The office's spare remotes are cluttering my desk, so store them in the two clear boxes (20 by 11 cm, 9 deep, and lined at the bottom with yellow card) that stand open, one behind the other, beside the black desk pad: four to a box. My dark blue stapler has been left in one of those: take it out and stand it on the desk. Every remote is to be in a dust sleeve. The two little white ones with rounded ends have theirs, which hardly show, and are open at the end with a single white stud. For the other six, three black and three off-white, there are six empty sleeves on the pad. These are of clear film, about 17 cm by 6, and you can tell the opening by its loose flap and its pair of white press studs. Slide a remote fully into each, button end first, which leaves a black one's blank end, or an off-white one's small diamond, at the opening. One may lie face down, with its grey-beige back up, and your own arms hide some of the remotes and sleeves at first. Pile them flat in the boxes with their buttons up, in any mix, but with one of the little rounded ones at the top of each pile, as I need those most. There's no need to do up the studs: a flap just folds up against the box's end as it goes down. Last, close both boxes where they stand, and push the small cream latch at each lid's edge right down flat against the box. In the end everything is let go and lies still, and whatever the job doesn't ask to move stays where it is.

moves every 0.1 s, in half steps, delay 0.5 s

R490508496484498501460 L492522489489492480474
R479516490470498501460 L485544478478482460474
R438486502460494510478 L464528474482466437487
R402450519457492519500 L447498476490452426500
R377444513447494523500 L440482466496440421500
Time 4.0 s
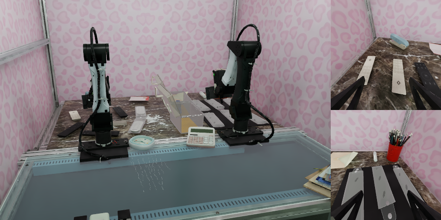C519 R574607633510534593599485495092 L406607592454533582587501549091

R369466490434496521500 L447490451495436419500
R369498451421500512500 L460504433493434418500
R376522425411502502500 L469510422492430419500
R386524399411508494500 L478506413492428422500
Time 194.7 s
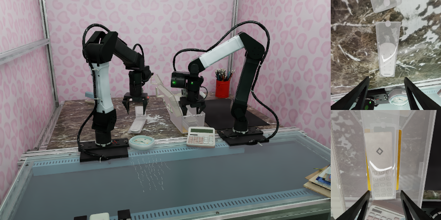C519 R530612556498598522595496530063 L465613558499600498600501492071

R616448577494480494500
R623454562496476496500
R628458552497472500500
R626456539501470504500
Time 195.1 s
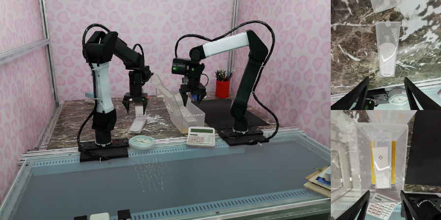C519 R534599563497598521596497529063 L465613558499600498600501492071

R624456534503468509500
R591460526505476509500
R559460524508484506500
R524464519511486506500
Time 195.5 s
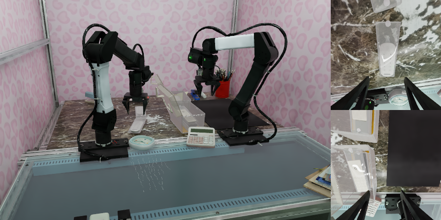C519 R554593577499598518596496527063 L465613558499600498600501492071

R515468516510492504500
R507476510507494504500
R500478506507494504500
R496482504506494503500
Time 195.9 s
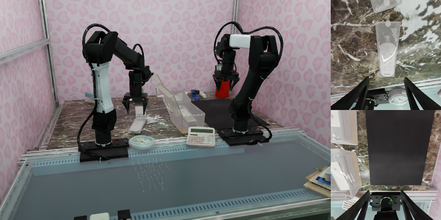C519 R574589582497598518597499526063 L465613558499600498600501492071

R497482506506496503500
R498482504506496503500
R498482504506496503500
R498486504504498502500
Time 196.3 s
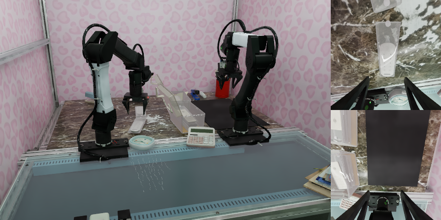C519 R576587584495598519596500527063 L465613558499600498600501492071

R499490501
R500496500
hold
hold
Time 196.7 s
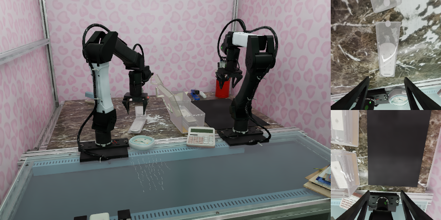C519 R576586584494598520596500528063 L465613558499600498600501492071

hold
R477500516501508501460
R451502533501518504460
R404510545500518503479
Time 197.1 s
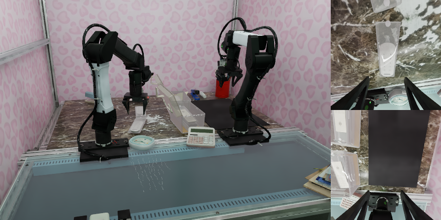C519 R576585584493598521596500529063 L465613558499600498600501492071

R373520555497518503500
R353528544499518501500
R349532534500520500500
R348538510504520499500
R350542497506520500500
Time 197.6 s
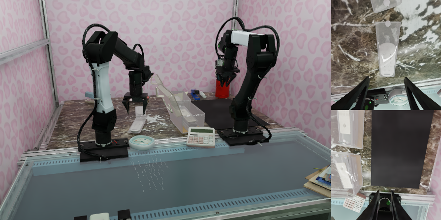C519 R568585586492598519596502529023 L465613558499600498600501492071

R362556483508516500500
R370566477510512502500
R408572485510508502500
R442576495508506500500
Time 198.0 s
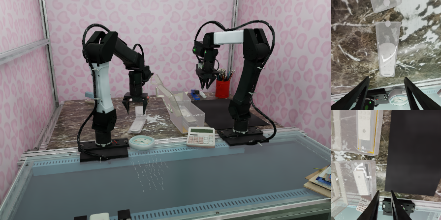C519 R542590589492599514595503531023 L465613558499600498600501492071

R482574504506508497500
R504574504504508493500
R510562502504508493500
R511552500504506493500
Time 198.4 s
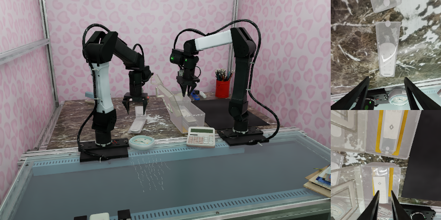C519 R521600582492599514594503533023 L465613558499600498600501492071

R508542500506504494500 L508514509503500497500
R510540499504504493500 L515528516509500495500
R513538499504504493500 L514554512507502496500
R516534499504504490500 L510580502
